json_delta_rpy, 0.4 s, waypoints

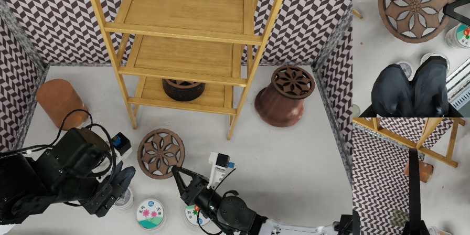R 221 -1 184, 71 70 -5, 26 -33 -91, 9. L 165 148 268, 29 -25 -92, -66 -75 0, 73. Camera 2 -8 830, 51 1 -86, 1 -100 -1

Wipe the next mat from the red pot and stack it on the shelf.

{"right": {"position": {"x": -1.4, "y": 17.1, "z": 19.5}, "rotation": {"roll": 2.5, "pitch": -2.2, "yaw": 2.4}, "grip": 0.00}, "left": {"position": {"x": 4.3, "y": -4.8, "z": 3.1}, "rotation": {"roll": -0.5, "pitch": -0.5, "yaw": -0.5}, "grip": 0.34}}
